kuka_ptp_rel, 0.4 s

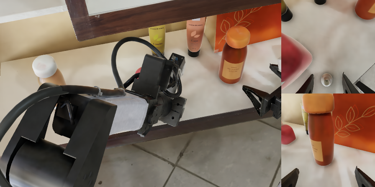R joints -48 117 27 60 -71 -26, 330 -306 55, 89 43 -15, 43 -90 -3, 91. L joints -37 105 52 0 4 3, 340 -89 25, 45 -42 -79, -66 -75 2, 46. Camera -114 33 759, 56 -7 -82, -22 -97 -7

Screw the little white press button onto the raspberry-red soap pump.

R: PTP_REL {A1 -0.86, A2 -1.19, A3 -0.03, A4 -2.65, A5 -0.43, A6 -1.67}
R: GRIP(91.7)
L: PTP_REL {A1 0.06, A2 0.25, A3 -0.09, A4 0.35, A5 0.03, A6 0.02}
L: GRIP(46.2)
